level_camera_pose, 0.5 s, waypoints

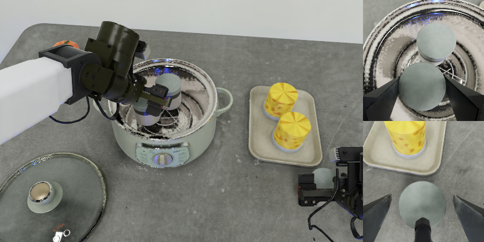R 293 548 254, -1 77 64, 100 0 1, 88. L -78 472 415, 26 82 51, 90 -1 -43, 60. Camera 605, 0 80 60, 100 0 0
R573637314499577564600500501088 L480618354526582551590499457060

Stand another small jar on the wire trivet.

R573637314499577564600500501048 L480620354525582551590499457073
